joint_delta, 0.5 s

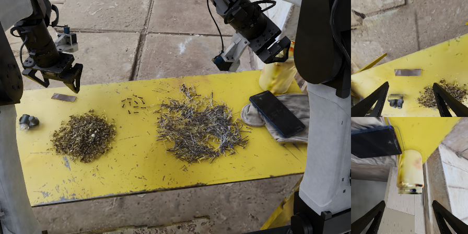R joints 9 117 100 -72 45 -92, 407 -289 154, 12 -70 -70, 98 18 -1, 95. L joints 1 135 117 -70 1 25, 465 237 49, 3 -1 -100, -41 -91 0, 86. Camera -80 24 556, 61 -10 -79, -16 -99 0

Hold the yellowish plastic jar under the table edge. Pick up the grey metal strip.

R458520431633496441500 L508500428572499492499
